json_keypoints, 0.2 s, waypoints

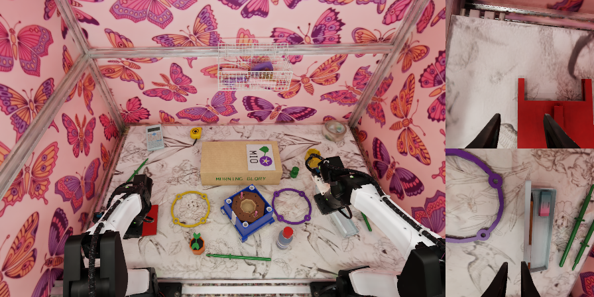R 255 -291 103, 25 -16 -95, 26 -94 23, 15. L 188 403 62, -5 50 -86, 99 11 1, 48. Camera -128 62 880, 64 1 -77, 0 -100 -1
{"right": {"points": [224.0, -271.1, 216.9, 250.0, -274.0, 98.5, 259.2, -307.3, 106.6]}, "left": {"points": [194.3, 343.1, 165.5, 222.1, 406.9, 62.1, 154.9, 399.4, 61.6]}}

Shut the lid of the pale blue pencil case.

{"right": {"points": [226.1, -275.7, 218.5, 260.6, -282.2, 102.5, 270.1, -314.8, 112.5]}, "left": {"points": [194.3, 343.1, 165.6, 222.0, 406.9, 62.2, 155.4, 399.5, 61.6]}}
